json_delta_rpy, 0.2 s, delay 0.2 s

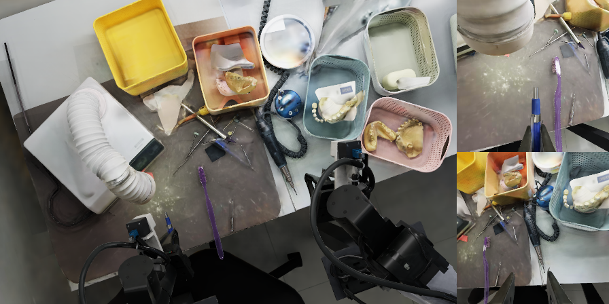R 223 -137 165, 61 17 -77, -17 -93 -34, 31. L 207 156 98, 55 -34 -76, -10 -93 34, 7. Camera 270 16 1163, 5 -2 -100, -34 -94 0

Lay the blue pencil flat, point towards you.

{"right": {"position": {"x": 1.2, "y": -15.7, "z": 5.9}, "rotation": {"roll": -3.9, "pitch": 1.8, "yaw": 0.1}, "grip": 0.40}, "left": {"position": {"x": 12.6, "y": 18.0, "z": -11.8}, "rotation": {"roll": 0.3, "pitch": -0.6, "yaw": 0.0}, "grip": 0.00}}
